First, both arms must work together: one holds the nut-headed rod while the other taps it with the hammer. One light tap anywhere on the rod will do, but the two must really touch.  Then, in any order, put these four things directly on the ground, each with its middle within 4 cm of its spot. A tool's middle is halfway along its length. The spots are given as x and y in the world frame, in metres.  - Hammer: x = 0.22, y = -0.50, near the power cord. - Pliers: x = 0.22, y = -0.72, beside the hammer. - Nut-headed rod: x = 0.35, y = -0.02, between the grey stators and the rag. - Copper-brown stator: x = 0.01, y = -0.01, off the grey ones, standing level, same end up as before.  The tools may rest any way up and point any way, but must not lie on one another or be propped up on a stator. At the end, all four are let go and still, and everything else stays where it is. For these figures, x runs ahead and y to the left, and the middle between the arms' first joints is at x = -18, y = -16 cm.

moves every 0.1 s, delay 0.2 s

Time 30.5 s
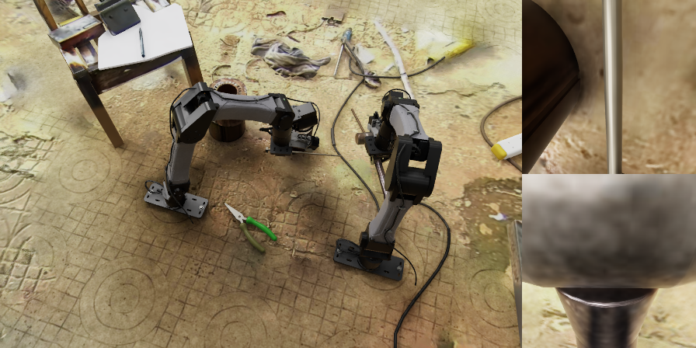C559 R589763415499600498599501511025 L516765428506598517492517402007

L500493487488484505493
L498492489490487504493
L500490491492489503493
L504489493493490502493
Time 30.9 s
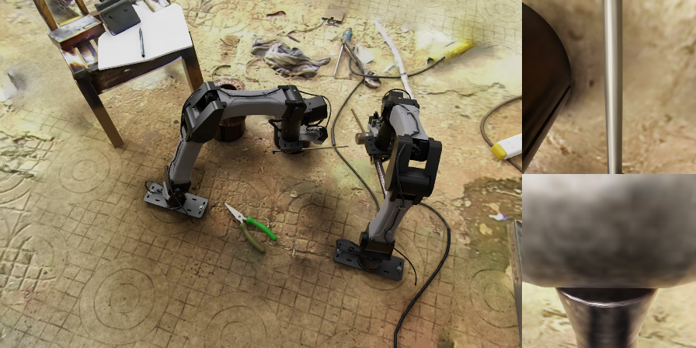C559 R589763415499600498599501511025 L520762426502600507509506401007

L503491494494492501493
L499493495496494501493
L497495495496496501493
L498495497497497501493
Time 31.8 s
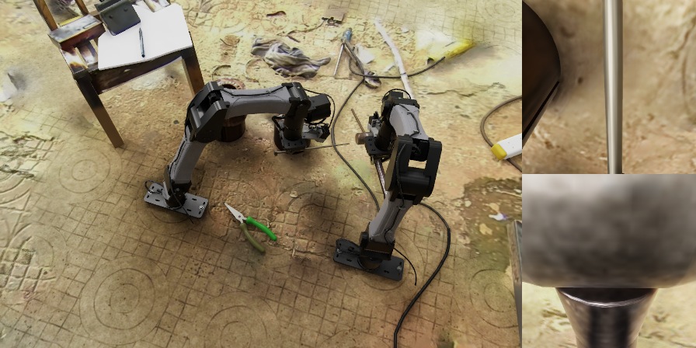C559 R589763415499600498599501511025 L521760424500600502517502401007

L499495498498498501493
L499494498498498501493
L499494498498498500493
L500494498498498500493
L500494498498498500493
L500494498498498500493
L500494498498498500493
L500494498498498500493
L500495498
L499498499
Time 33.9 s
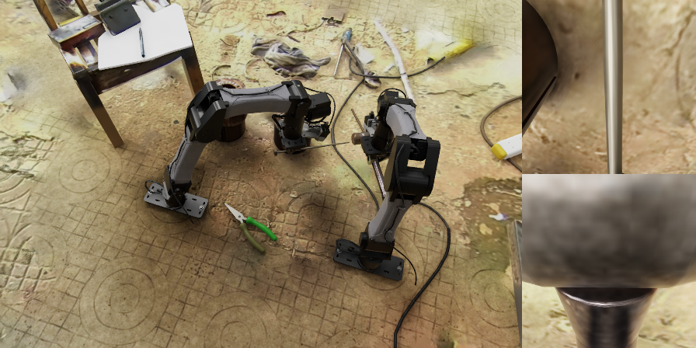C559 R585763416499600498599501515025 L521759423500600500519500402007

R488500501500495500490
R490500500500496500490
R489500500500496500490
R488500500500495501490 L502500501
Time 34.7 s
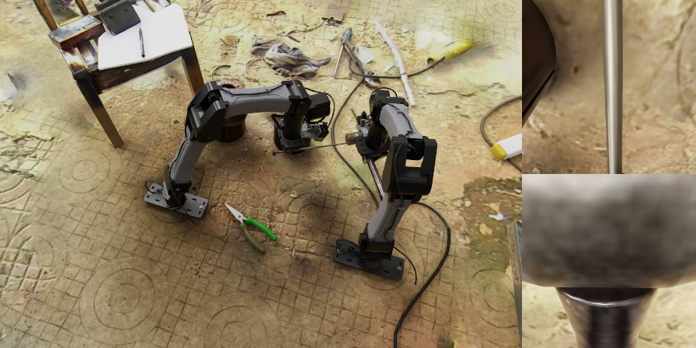C559 R582763416502600498598499520025 L520759423498600499519500402007

R489500499500497503490 L506500501
R489500499500497503490 L506500501
R489500499500497503490 L506500501
R489500499500497503490 L506500501
R489500499500497503490 L506500501
R489500499500497503490 L506500501
R489500499500497503490 L505500501
R490500499500497503490 L505500501
R491500499500497503490 L506500501
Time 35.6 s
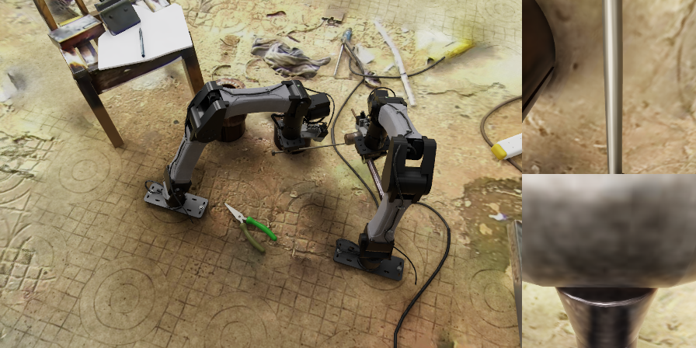C559 R582763416503600498598498521025 L519759423497600499519500402007

R491500499500498503490 L507500502
R491500499499498503490 L507500502
R502500500499498503490 L507500502
R512500502500498503490 L507500502
R525500508500500504490 L507490504
R536500514499502503490 L508480506
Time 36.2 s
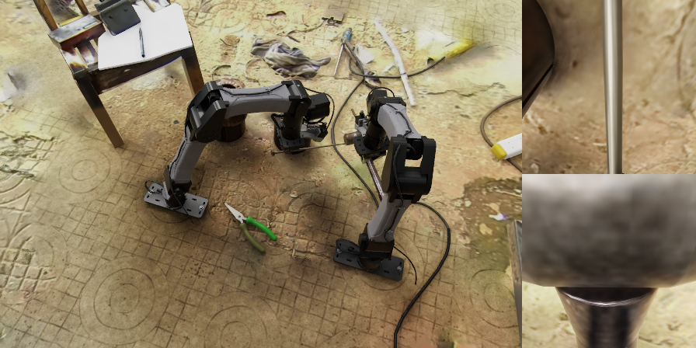C559 R582763417503600498598498521025 L519759423497600499519499402007

R535501515499503501490 L504478505
R537502520499507499490 L500477514500502501493
R536504521498509499490 L494482522499503505493
R538504524497512500490 L493484529499504506493
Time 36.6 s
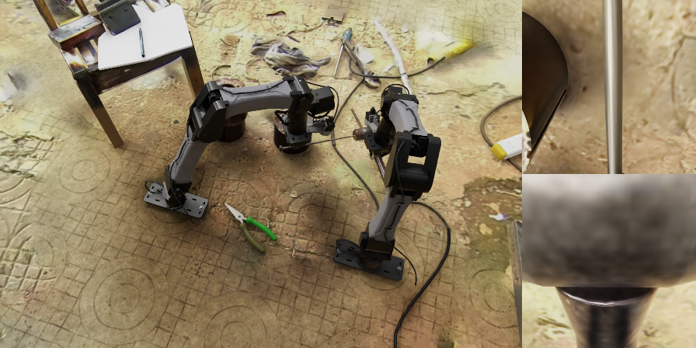C559 R590762420499600500598501518025 L526754425506600502519501402007

R539504526498514500490 L491489532500506506493
R540503525498516500490 L490492532501508506493
R538503523497517500490 L492494533503509505493
R528503515496514500490 L490496524502508505493
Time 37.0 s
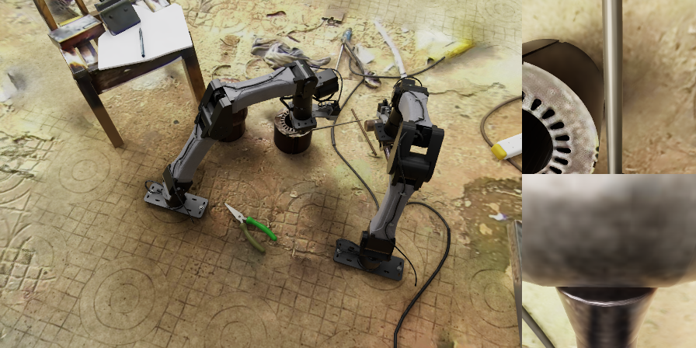C559 R599763430499600501600501510025 L531749437510599504518502402007

R527507514496514500490 L490498526504508504493
R527511513495515501490 L492499530506509503493
R532514517495517501490 L497499538508509500493
R529513513496515500490 L496499532507507501493
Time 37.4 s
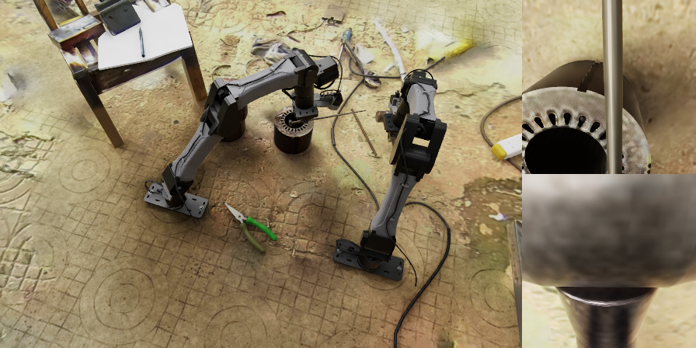C559 R607764438499600502600501499025 L534748446513599506512505401007

R526517509497514500490 L495499536509508500493
R522521504497513500490 L496498540511509499493
R522527507497513500490 L497497546512509498493
R520524506498511499490 L496498540511507498493
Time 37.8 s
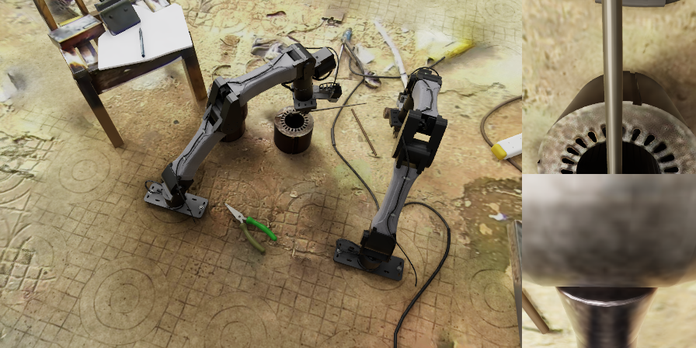C559 R613768444499600500599501488025 L535749456517598510506510401007

R518524505499509499490 L491498541511507500493
R516521504500507498490 L487497540511508501493
R515522503501506498490 L482499544511509503493
R514521500500505498490 L484500537509507503493
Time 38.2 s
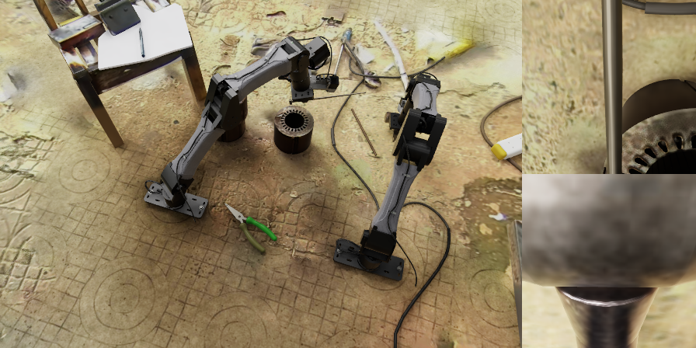C559 R615776446498600498598502482025 L535748469523596518501518402007

R513523496499505499490 L479501536509508505493
R512525493497505500490 L475499534509509505493
R511526492496505500490 L471496537509510506493
R510523491496505500490 L474497530507507506493
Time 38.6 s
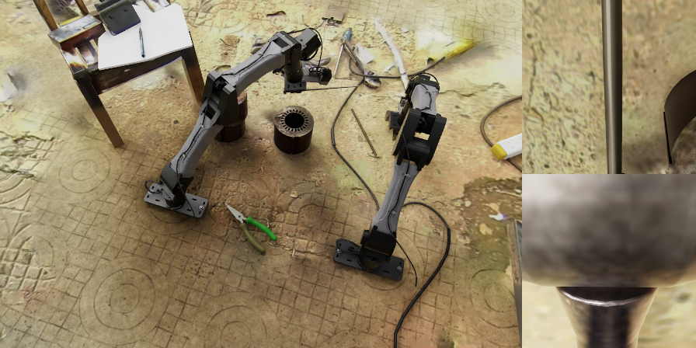C559 R616778448499600501598501481025 L530749480524594523495525403007

R510519491497505500490 L470498528506507507493
R510515491497505500490 L468499526505508507493
R510513492497504500490 L464500529505509508493
R510512492497504500490 L469500524504507507493
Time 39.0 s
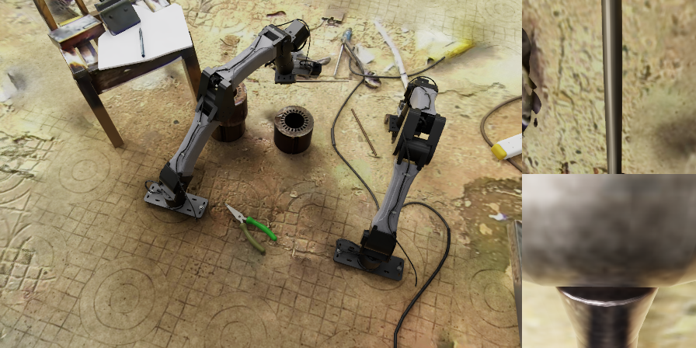C559 R616781448498600500598501481025 L523749490523594527488530405007

R510512492497504500490 L468506523503508507493
R510512492497504500490 L470511522502509508493
R510512492497504500490 L468517524501510509493
R509511492497504500490 L472518519500508508493
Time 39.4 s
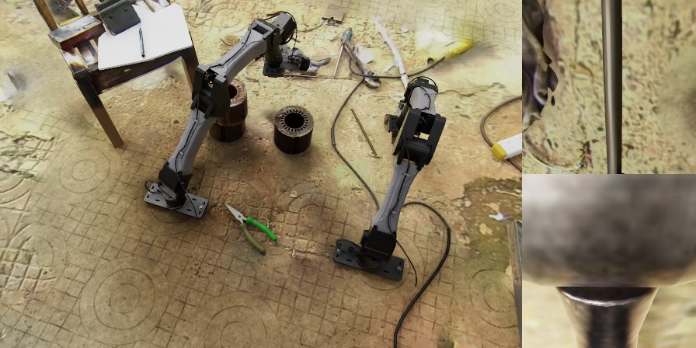C559 R616781448498600500598501481025 L514749498521593529482533407007

R506508493498503499490 L475525516498508508493
R502505495 L480527513497508507493
R501504495 L480535512496509508493
R501505495 L483530509496507507493
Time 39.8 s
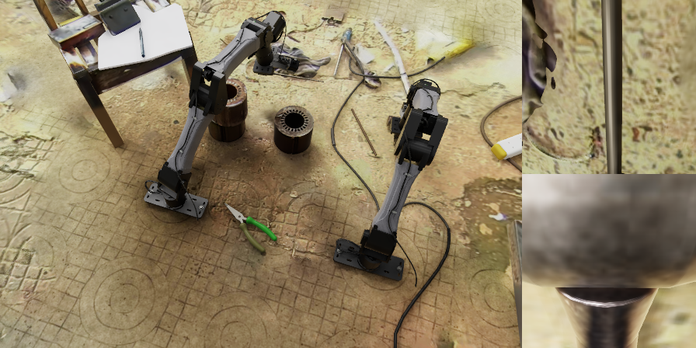C559 R619783447498600500598502478025 L506755505516595528474531409007

R500504495 L487531506497507506493
R500504495 L491533502497507505493
R500504495 L493537500497507505493
R501505495 L492534498496506505493
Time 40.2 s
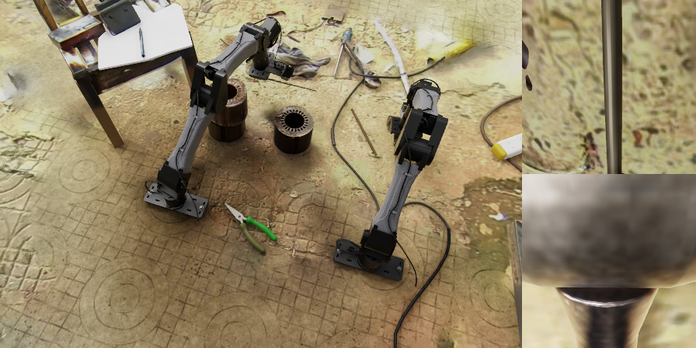C559 R619783447498600500598502478025 L502765509513596524467527410007

R500504495 L493532498496504504493
R500504495 L493528498497503503493
R500504495 L493526497497502502493
R500504495 L492525496497501502493
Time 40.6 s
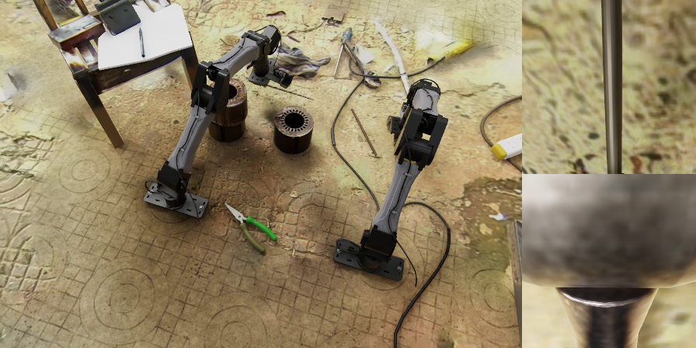C559 R619783447498600500598502478025 L502774510512597522462525411007

R500505495 L493521496497501502493
R500504495 L493515496497501502493
R500504495 L494513495497501502493
R500504495 L493515494497501502493
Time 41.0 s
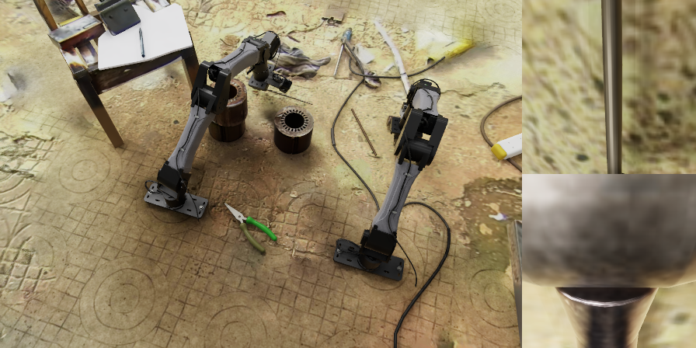C559 R619783447498600500598502478025 L501779510511597522461525411007

R500504495 L492518493496501503493
R500504495 L492518492496501503493
R500504495 L493515494497501502493
R500504495 L492513493497501502493
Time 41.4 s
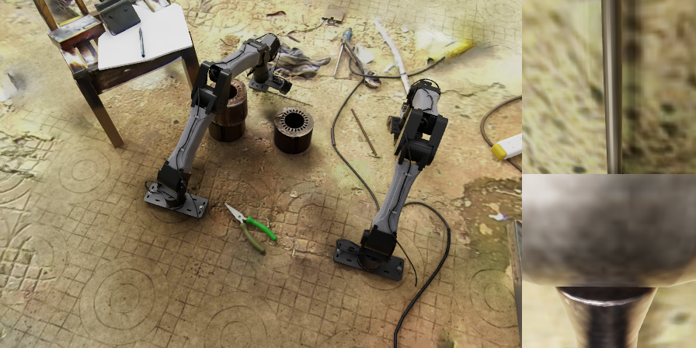C559 R619783447498600500598502478025 L502782510512597523461526411007

R500504496 L492510493496501503493
R500504496 L492510493496501503493
R501504496 L492510493496501503493
R501504497 L492510493496501503493
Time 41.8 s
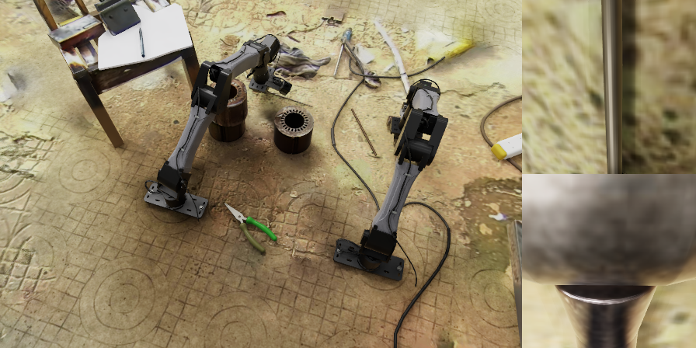C559 R619783447499600500598502478025 L502783510512597523461526411007

R501504497 L492510493496501503493
R501504497 L492510493496501502493
R501504497 L492510493496500502493
R501504497 L493510493496500502493
R501504497 L493510493496500502493
R501504497 L493509493497500502493
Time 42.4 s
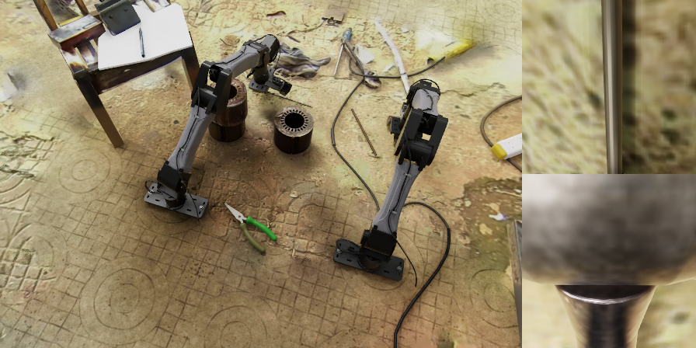C559 R619783447499600500598501478025 L502783510512597523460526412007

R501504497 L493510493496499502493
R501504497 L493510493496499502493
R501504497 L493509493496499502493
R501504497 L493509493496499502493
R500504497 L493509493496499502493
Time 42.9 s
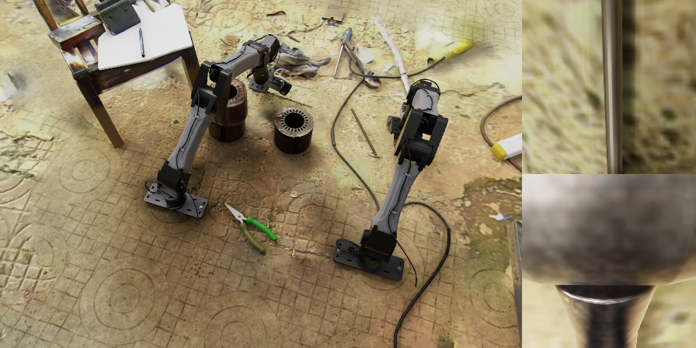C559 R619783447499600500598501478025 L502783510512597523460526412007

R500504497 L493510493496499502493
R500504497 L493509493496499502493
R501504497 L493509493496499502493
R501504497 L493509493496499502493
R500504497 L493509493496499502493
R500504497 L493509493496499502493
R500503497 L493509493496499502493
R501503497 L493510493496499502493
R500503497 L493510493496499502493
R500499497 L493502493496499502493
R500495497 L493495493496499502493
R500495497498501501527 L493495493496499502523
R500495497498501501527 L493495494497499502523
R500495497498500501522 L494495494497499502518
R498495500 L494497493497500502500
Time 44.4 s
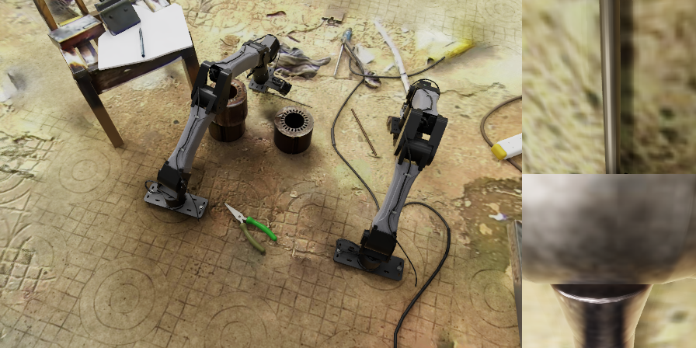C559 R619783447500600499597500477039 L501783510512597523460526412020

R496495502500497503500 L494497493497500502500
R495495503501497503500 L494497493496500502500
R495482503501497503500 L494484493497499502500
R495469503501497503500 L494470493497499502500
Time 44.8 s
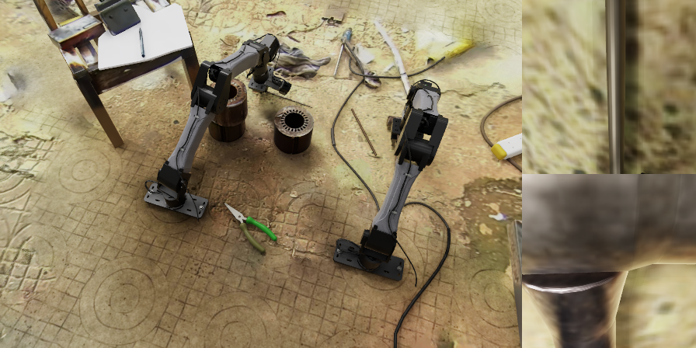C559 R620783446501600498597498474050 L501783511512597523460526412029

R490448500501494503500 L496449494500501501500
R484433497502492503500 L497434495503502501500
R467431486501489503500 L495427492507505502500
R454431476501486503500 L494419491511506502500
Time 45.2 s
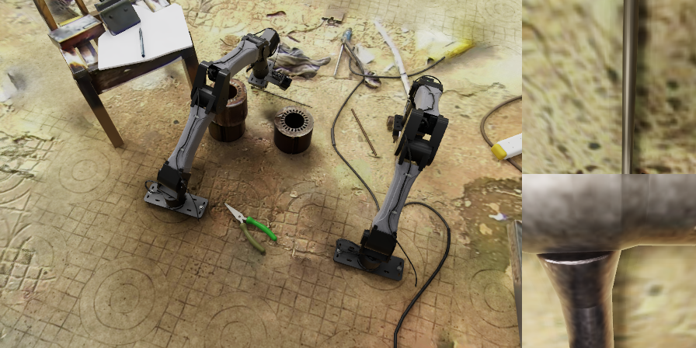C559 R620777446501600497597498474050 L501775511512596524460527412029

R445447473501484503500 L491419488512507503500
R455469478499487504500 L493428491511505502500
R460485479498488504500 L492428492513504502500
R462492481498488504500 L492430490513504502500
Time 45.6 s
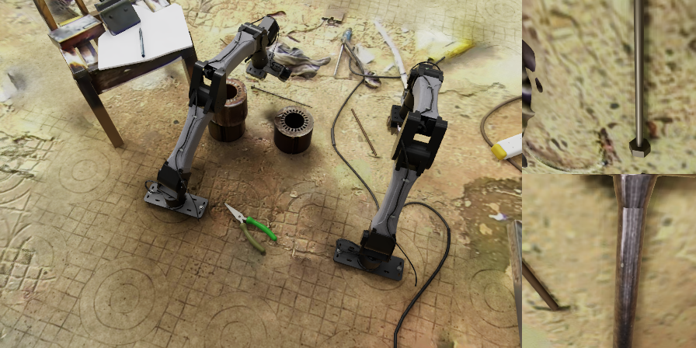C559 R610759440502600500598498481050 L501762511514595528455531416029

R468492484500490504500 L493441489511503502500
R464486488503488503500 L490439482510504503511
R461485488505488503500 L487439477509505505511
R455488484504487503500 L483437471508505507506
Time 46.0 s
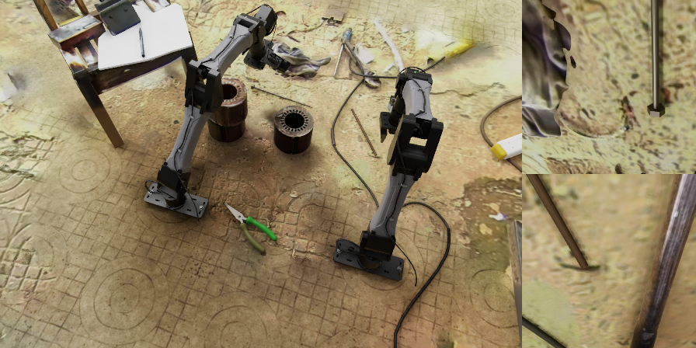C559 R601759433501600494599498488050 L500749511515592536452538421032

R464489491505489503500 L485447475507504506500
R465490493505489503505 L481451470504504507506
R463491491505490503505 L477455464502504509506
R457492485504488503500 L472455458500505512500
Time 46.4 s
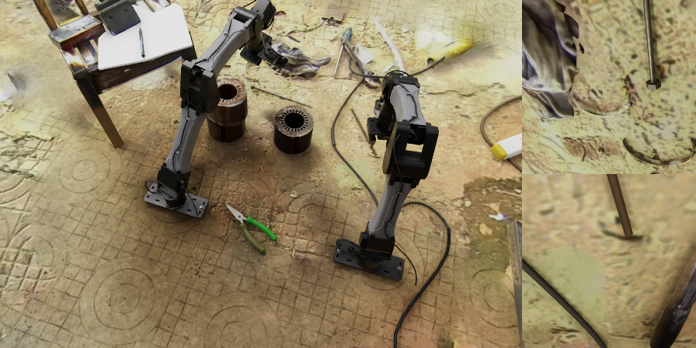C559 R591758427501600494600498497051 L497739507514591539447540425041

R463490490505490503500 L477458463501504510500
R465490490505490503505 L474462460500505510508
R464491489504490504505 L471465457499505511508
R457493483503488504500 L466465451498506512500
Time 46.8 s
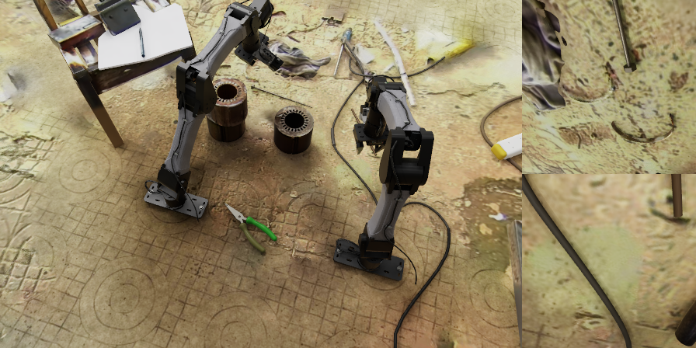C559 R581757422502600494600498505054 L493733500509593537441535427045

R464492489503490504500 L472468459499505510500
R464492488503490504506 L472471458500505510507
R462492486503490504506 L470476456501505510507
R456493480503489504500 L466477450500506511500
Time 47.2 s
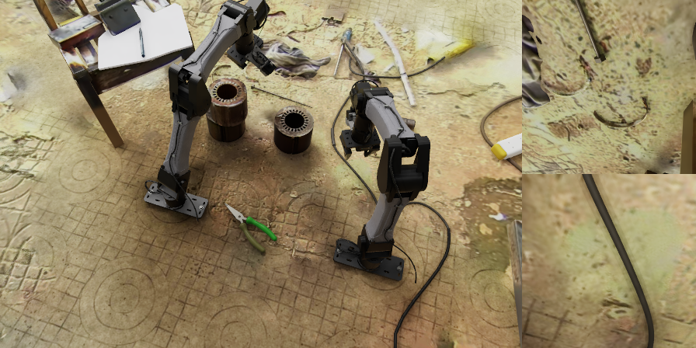C559 R571756416503600496599498514060 L486728491503594533434527430054

R463492486503490504500 L473474461502505508500
R465492486503491505505 L473472463504505507500
R463493485502490505505 L470477460503505508500
R457494479501489504500 L466481453502506509500
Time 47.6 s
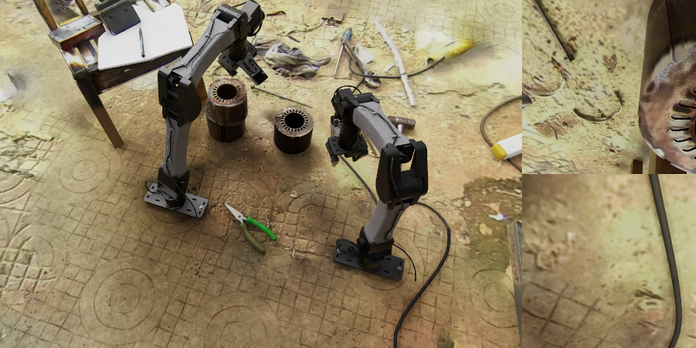C559 R560756411503600497598498522065 L480725480498595531429521433059

R463493484501490505500 L473478464504505507500
R465493483501491505505 L473480465504504507500
R464494481500491504505 L472486464502504508500
R457494476500489504500 L468491458500505509500
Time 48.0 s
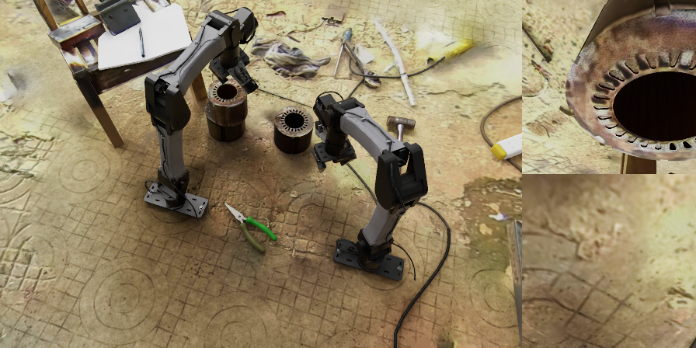C559 R550755406503600498595497530069 L474723470495595531425517436059

R464494480500490504500 L473488466501504507500
R467493480500491504506 L477491473501503507500
R466493479499492504506 L482498480500503507500
R459493475499490504500 L483506481498503508500
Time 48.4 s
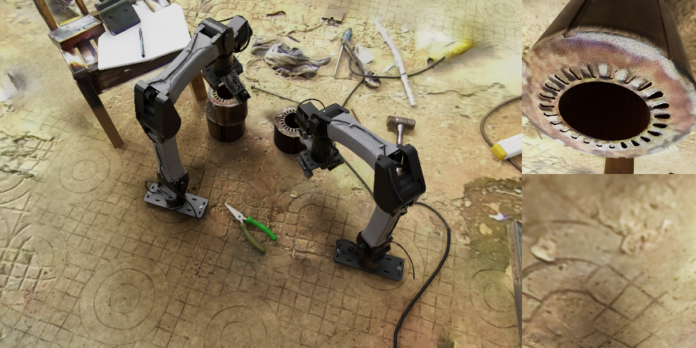C559 R540755400504600499592497538074 L468723463492595530422513439059

R466492480499491504500 L485501484500502507500
R465492481499491504505 L488492488502501504500
R462492482499491504505 L490486491504501502500
R455491478499490504500 L490485491505501502500
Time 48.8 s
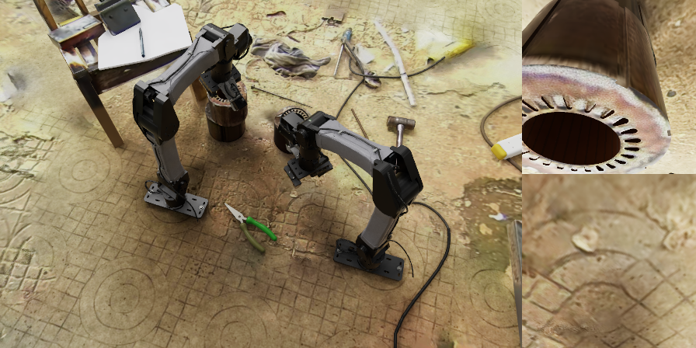C559 R531755394504600499589497545079 L466728459487596525420505440059

R463493482498491504500 L490485492505501502500
R464494482497492503500 L490485492505501502500
R462494481497492503500 L490486492504501502500
R455493477497490503500 L490486492504501502500
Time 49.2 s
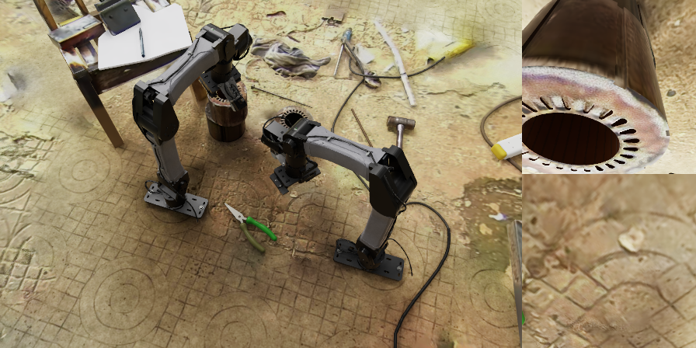C559 R521754388502600501585497552082 L466728459487596526420505440059

R464494478496491502500 L490486492504501502500
R466495478496492501500 L491486492504500502500
R465496477496492501500 L491486492504500502500
R459497473496490501500 L491488492503500502500
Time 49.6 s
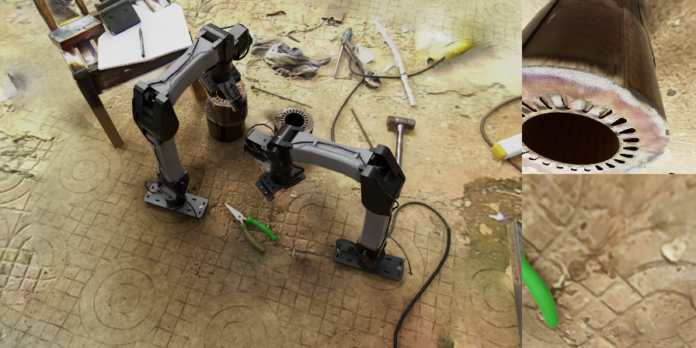C559 R510754383501600502582498558082 L466728459487596526420505441059

R468497476496491501500 L492490492502500502500
R470501477496492500500 L492491492
R472503479496493500500 L492491492
R470505478496492500500 L492491492
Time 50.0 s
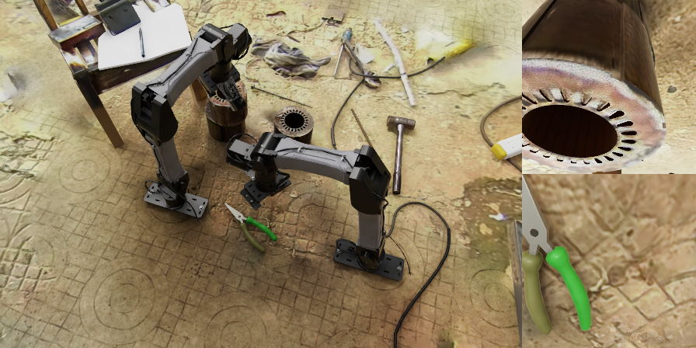C559 R500754378501600502578498563082 L466727459487595527420506441059

R472505478496492500500 L492491492
R477502482496493501500 L492491492
R482503487496494502500 L493492493
R486506490496494502500 L494495495
